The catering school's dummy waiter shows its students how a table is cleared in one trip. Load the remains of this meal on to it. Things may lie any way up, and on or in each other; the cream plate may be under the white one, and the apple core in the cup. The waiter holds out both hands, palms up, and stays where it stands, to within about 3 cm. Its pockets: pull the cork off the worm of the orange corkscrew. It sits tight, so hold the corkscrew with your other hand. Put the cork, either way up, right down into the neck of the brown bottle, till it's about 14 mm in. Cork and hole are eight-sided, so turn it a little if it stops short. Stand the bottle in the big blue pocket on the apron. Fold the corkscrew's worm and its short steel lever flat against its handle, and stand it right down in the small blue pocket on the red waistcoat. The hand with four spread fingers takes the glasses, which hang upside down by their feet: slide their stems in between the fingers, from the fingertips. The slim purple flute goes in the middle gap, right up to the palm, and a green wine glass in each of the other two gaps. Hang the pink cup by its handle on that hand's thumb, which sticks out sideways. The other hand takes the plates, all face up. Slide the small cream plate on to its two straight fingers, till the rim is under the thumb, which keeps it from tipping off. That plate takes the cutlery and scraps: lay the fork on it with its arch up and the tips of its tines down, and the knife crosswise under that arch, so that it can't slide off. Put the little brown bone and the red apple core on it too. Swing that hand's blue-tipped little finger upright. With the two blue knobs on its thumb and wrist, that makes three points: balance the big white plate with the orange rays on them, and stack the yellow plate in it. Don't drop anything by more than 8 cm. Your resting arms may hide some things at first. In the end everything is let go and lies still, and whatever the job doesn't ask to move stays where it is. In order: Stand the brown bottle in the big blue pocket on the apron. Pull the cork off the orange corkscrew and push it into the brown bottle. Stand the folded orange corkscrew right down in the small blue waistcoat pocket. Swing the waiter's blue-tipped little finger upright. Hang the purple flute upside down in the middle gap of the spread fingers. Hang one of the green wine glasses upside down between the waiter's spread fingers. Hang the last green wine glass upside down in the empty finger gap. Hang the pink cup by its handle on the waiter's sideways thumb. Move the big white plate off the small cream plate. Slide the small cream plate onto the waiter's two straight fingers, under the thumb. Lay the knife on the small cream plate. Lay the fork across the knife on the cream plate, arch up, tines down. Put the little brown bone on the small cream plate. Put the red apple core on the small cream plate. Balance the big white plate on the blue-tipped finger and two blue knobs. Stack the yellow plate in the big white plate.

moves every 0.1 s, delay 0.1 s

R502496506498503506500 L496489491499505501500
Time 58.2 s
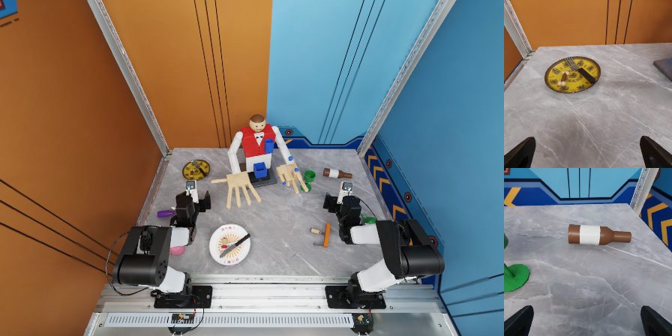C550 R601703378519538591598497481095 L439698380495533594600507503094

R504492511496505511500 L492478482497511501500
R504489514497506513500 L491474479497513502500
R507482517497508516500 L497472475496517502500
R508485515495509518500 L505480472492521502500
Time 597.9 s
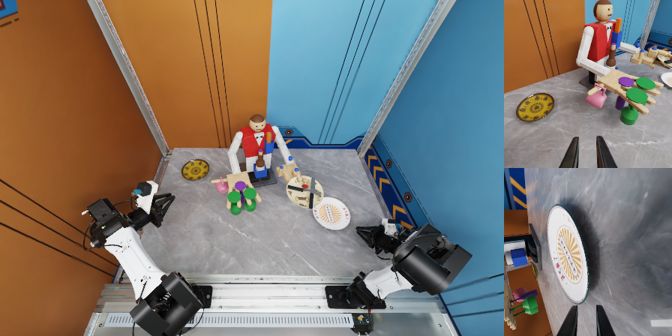C550 R613713340453556568534583455017 L433653346555523580582501443017

R496499499500500504500
R496499499500500504500
R496499499500501504500
R496499499500501504500
R495499499500500504500
R495500499500501504500
R495500499500501504500
R495499499500501504500
R496499499500500504500
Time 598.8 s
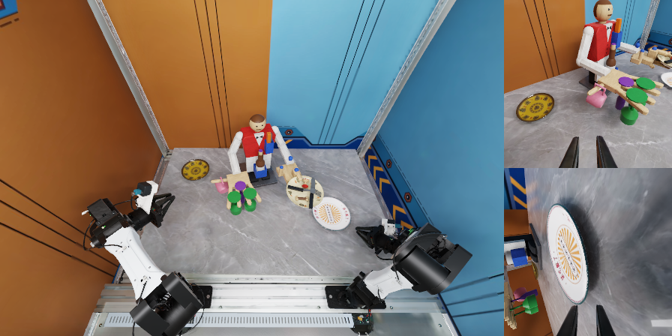C550 R613713340453556568534583456017 L433653346555523580582501443017

R496498499500500504500
R496498499500500504500
R496498499500501504500
R496498499500501504500
R496498499500501504500
R496498499500501504500
R490505506500500504500
R486510511500500504500
R486512512500500503500
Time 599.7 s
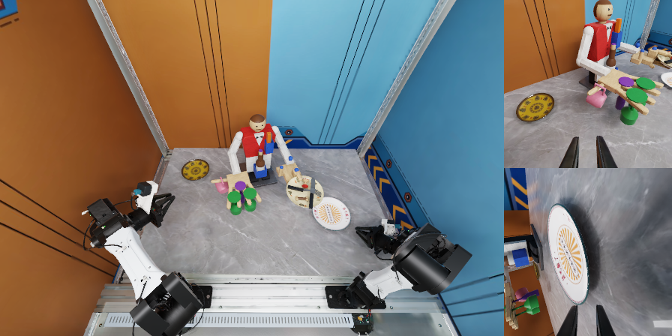C550 R611714340452555568533583456017 L433653346555523580582501443017

R490511514
R495509515
R496508515
R498506511
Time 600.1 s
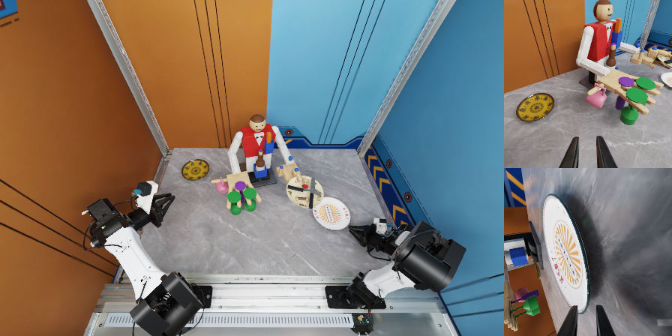C550 R607717343450554568531584455017 L433653346555523580582501443017

R499505509
R499506508
R496507508
R495509508
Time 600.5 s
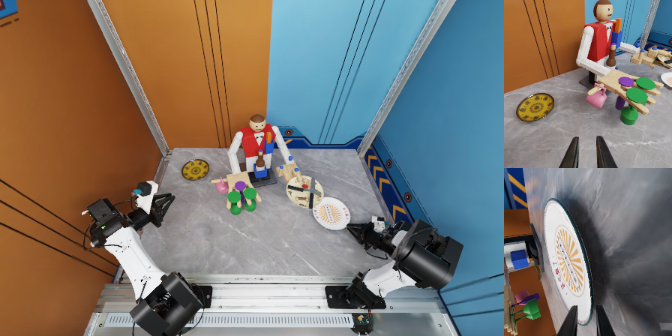C550 R606718346451554569531584456017 L433653346555523580582501443017

R496509508
R499507506
R501505504
R502504503
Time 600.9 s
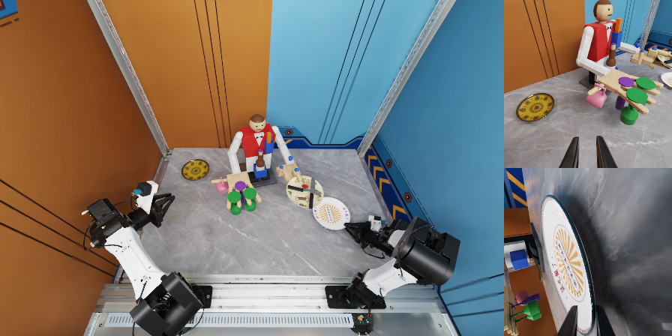C550 R604719348450553569530585456017 L433653346555523580582501443017

R501505501
R501505501
R500505500
R500505500
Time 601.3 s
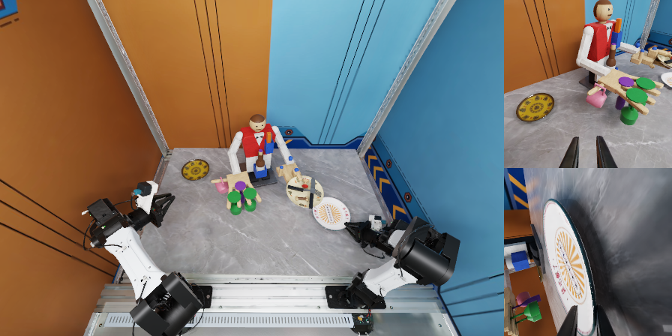C550 R605719348450553569530585457017 L433653346555523580582501443017

R500505500
R500505500
R500505500
R501505500
R501504500
R501503500
hold
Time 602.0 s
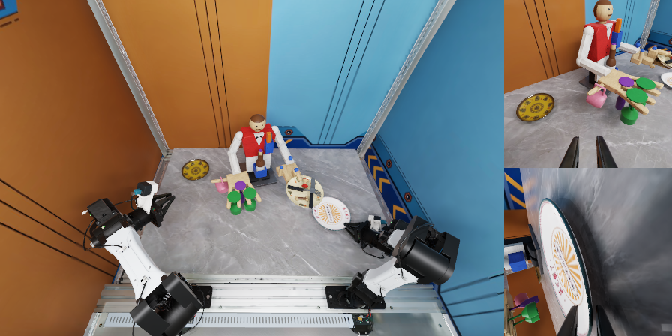C550 R605720348451554568530584456017 L433653346555523580582501443017

hold
hold
R500501500499500500483
R500501500499500500483
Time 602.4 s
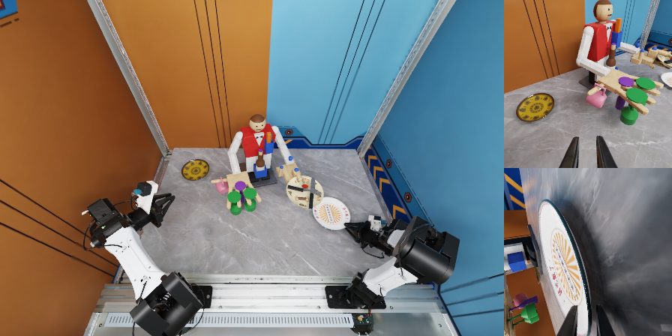C550 R605720348451554568530584455011 L433653346555523580582501443017

R500500500500500500495
hold
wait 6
R500488500
R500476500
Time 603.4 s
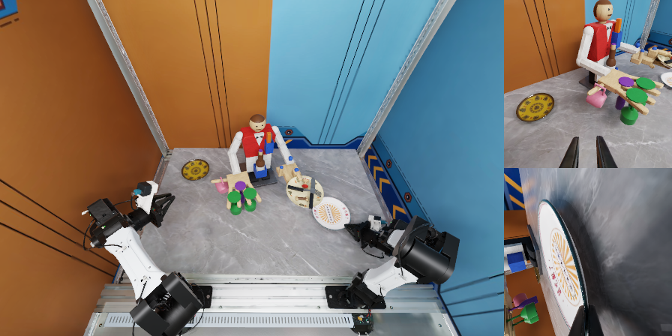C550 R605720348451554568530584455004 L433653346555523580582501443017

R502460504
R506446510501500500497
R515437525502501499497
R521434534501502500497
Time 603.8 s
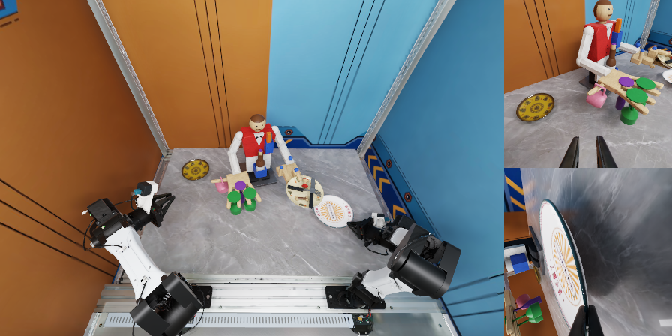C550 R607712349453557567532582452004 L433653346555523580582501443017

R520432537500502500497
R517430536499503500497
R507429530498502500497
R499429526498502501497
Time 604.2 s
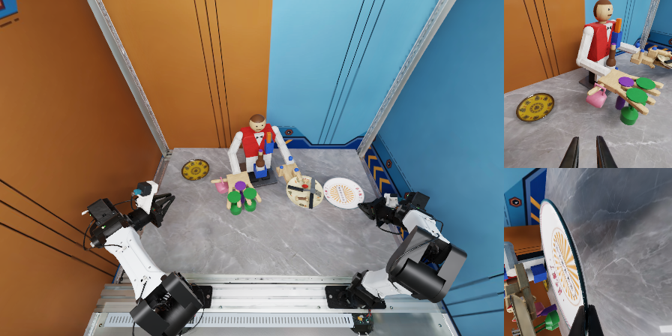C550 R614692361458560568535580451004 L433653346555523580582501443017

R489427521498502500497
R483426517499502500497
R474426512501501499497
R468425509
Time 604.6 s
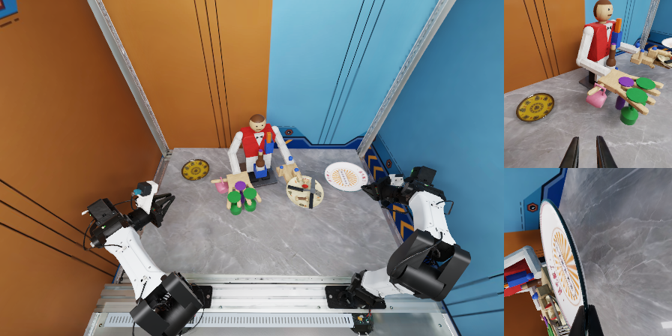C550 R612673368460563566537577448004 L433653346555523580582501443017

R461426505505501499497
R456423504507500499497
R451425505510499500497
R449428509512499502497
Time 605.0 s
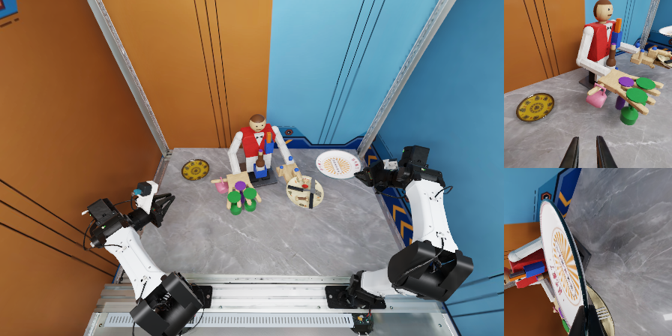C550 R598656371459565564539576448004 L433653346555523580582501443017

R453443513512498503497
R458455516511497505497
R463461520511497505497
R476465520512499504497
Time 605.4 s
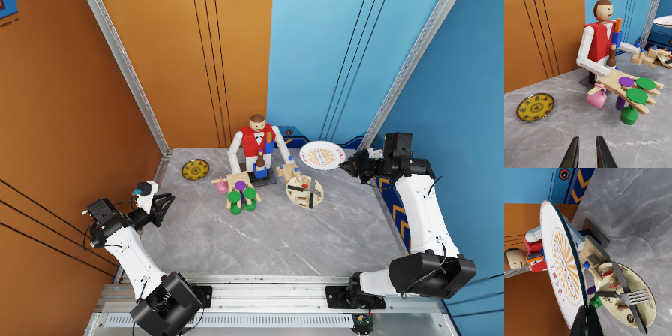C550 R582647374453563562540578451004 L433653346555523580582501443017

R476473524512497504497
R473478524512495504497
R466482527512493505497
R472480523513493504497
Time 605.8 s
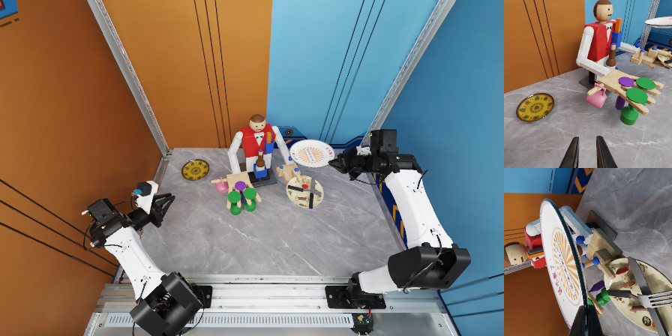C550 R573648378448563558539578451004 L433653346555523580582501443017

R473485521512493505497
R474489519512493505497
R471494518510492505497
R471496516509491505497
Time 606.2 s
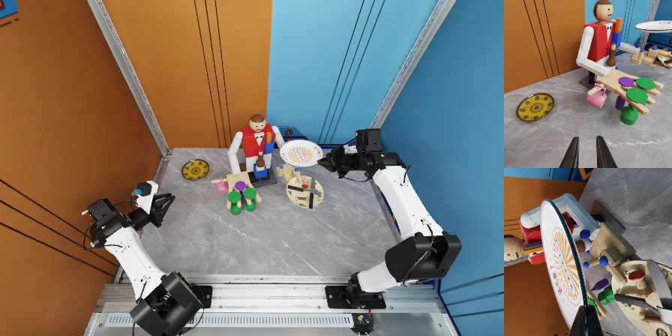C550 R565652382444562555540579453004 L433653346555523580582501443017

R479495513510493505497
R487491511511495505497
R492489510512496505497
R493484510513497505497
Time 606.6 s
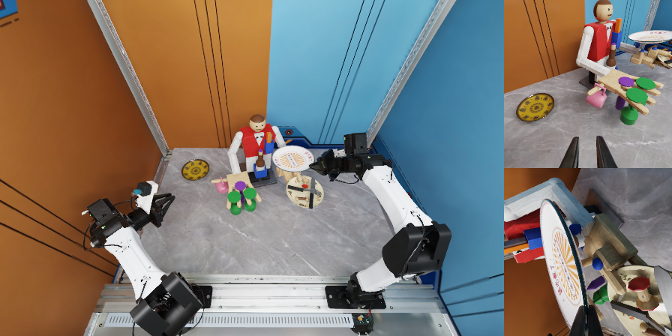C550 R560660383441563550542577452004 L433653346555523580582501443017

R492482510513497505497
R492480509513497505497
R492478509513496504497
R492479508513496504497
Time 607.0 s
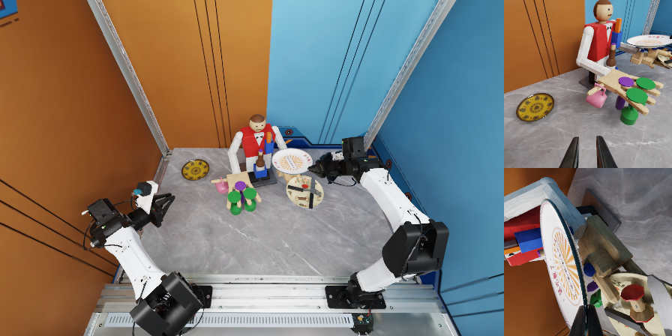C550 R559664383440563550541578452004 L433653346555523580582501443017

R492479508512496504497
R493478507512496504497
R493477506511497504497
R494477506511497504497
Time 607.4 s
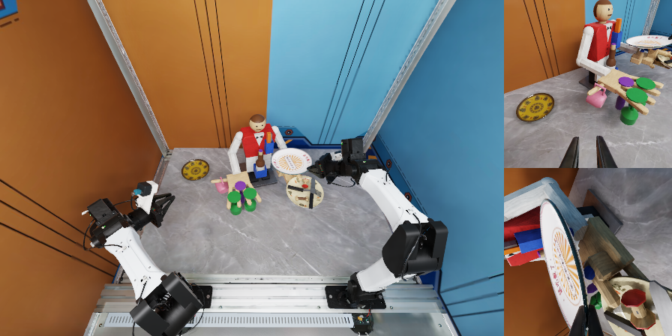C550 R559665384440561551541579454004 L433653346555523580582501443017

R494477505510497504497
R494476505510497503497
R494476504510497503497
R494476504510497503497
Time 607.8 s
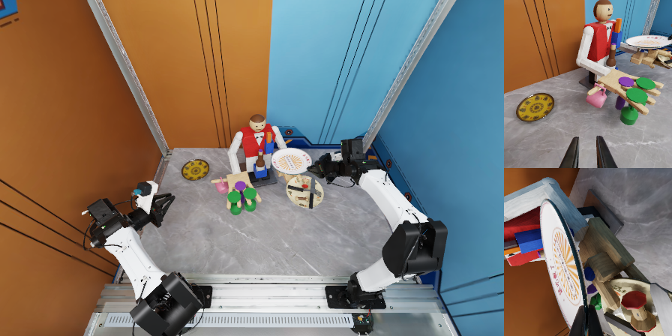C550 R559665384440561551541579455004 L433653346555523580582501443017

R494476504510497503497
R494476505510497503497
R494476504510497503497
R495476505510497503497
R496476505510497503497
R496477505510497503497
R496477505510498503497
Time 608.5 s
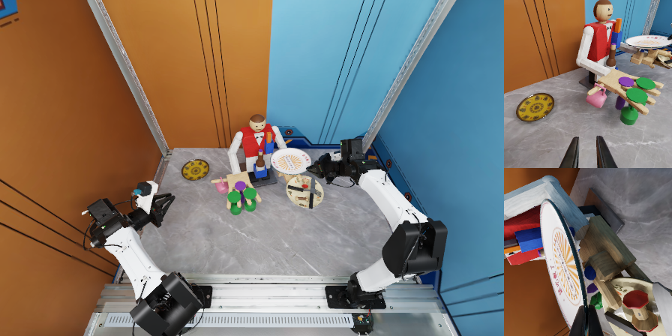C550 R558665384439561551541579455004 L433653346555523580582501443017

R496477505510498503497
R496477505509498503497
R497477504509498503497
R497477504509498503497
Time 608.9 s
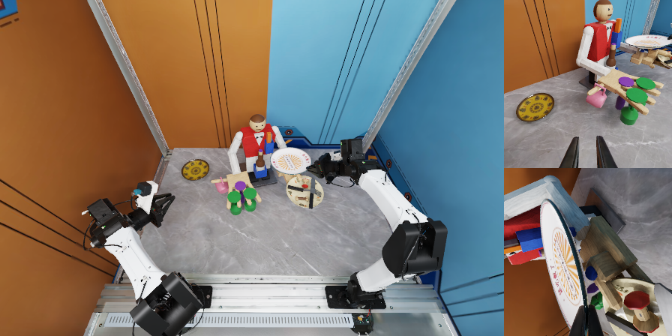C550 R558665384439560551541580455004 L433653346555523580582501443017

R497477504509498503497
R496477504509498503497
R496477504509498503497
R497478504508498503497
R498480503508498502497
R498480503508498502497
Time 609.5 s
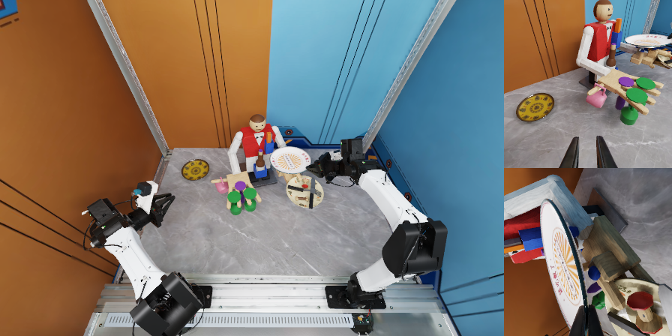C550 R558664385438559552541580457004 L433653346555523580582501443017

R498480503508499502497
R499480503508499502497
R499481503507499502497
R499481503507499502497
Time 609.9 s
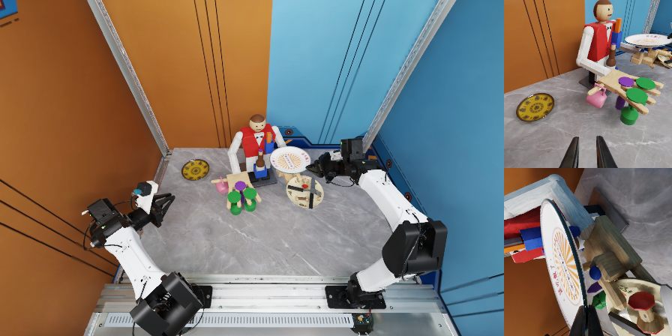C550 R558664385438559552541581457004 L433653346555523580582501443017

R498481503507499502497
R498484502508499502497
R499487501509499503497
R499490500510500504497
R499488499511500504497
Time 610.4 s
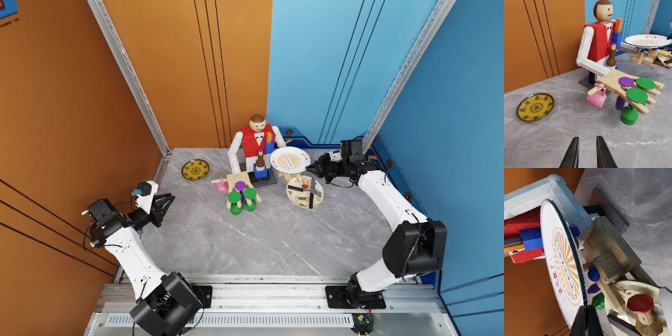C550 R558665385438558552540581458004 L433653346555523580582501443017

R499483501511500504497
R499481503509499503497
R499480504508499503497
R499480504507499502497
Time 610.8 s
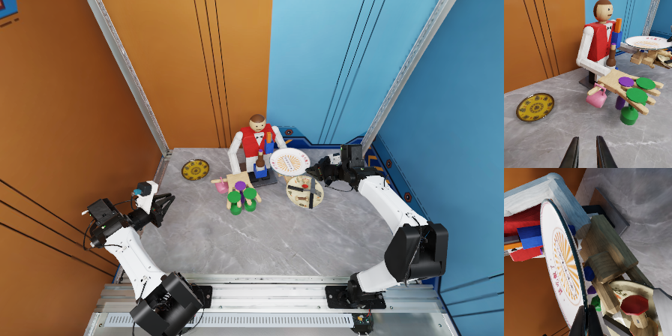C550 R558667384437556554539583460004 L433653346555523580582501443017

R499480503507499502497
R499481503507500502497
R499481504507500502497
R499481504507500502497
R500481504507500502497
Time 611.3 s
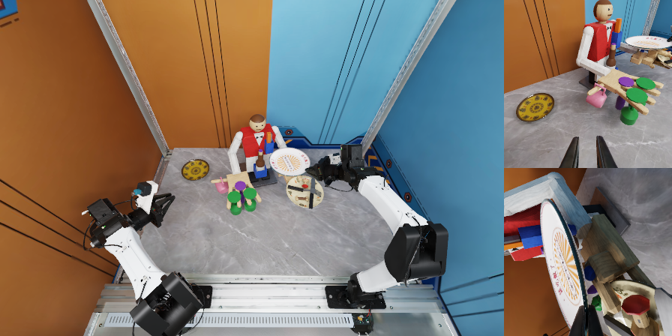C550 R557667384437555554539583460004 L433653346555523580582501443017

R500481504507499502497
R500481504507499502497
R499481503508499502497
R499481503508499502497
R499481503507499502497
R500481503507500501497
R500482503507500501497
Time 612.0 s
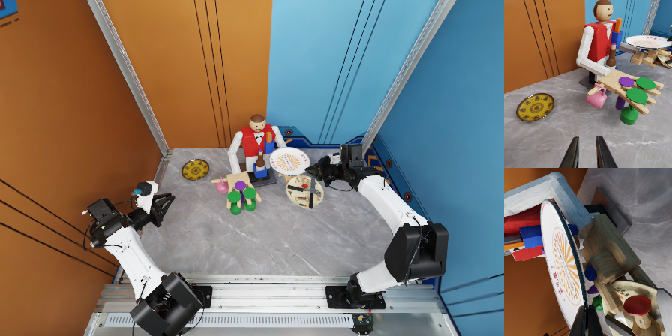C550 R557666384436555554538583460004 L433653346555523580582501443017

R500482503507500501497
R500482503507500501497
R500482503507500501497
R500482503507500501497
R500483503507500501497
R500485503506500501497
R500490502504500501497
R500495502
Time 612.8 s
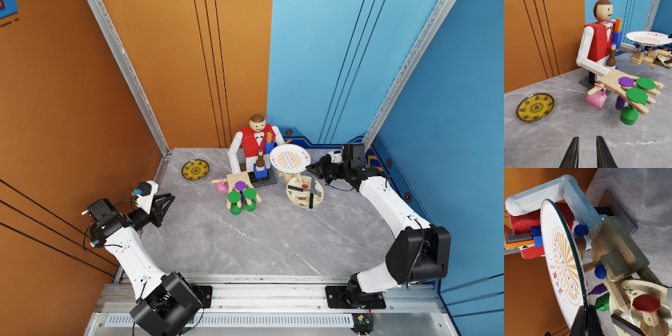C550 R557663384436552557538585465004 L433653346555523580582501443017

R500496501
R500497501
R500497501
R501500501
R501503501
R501503501
R500506500
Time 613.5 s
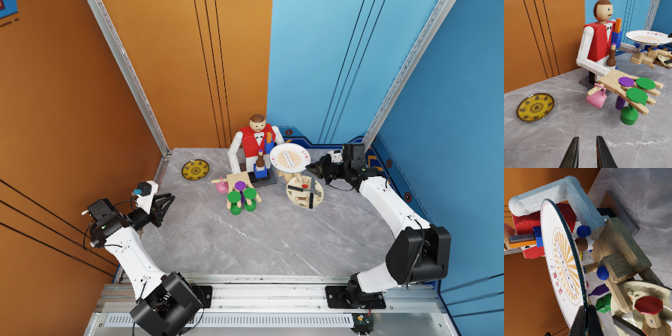C550 R557663385436551557538586465004 L433653346555523580582501443017

R500507500
R500506500
R500506500
R500506501
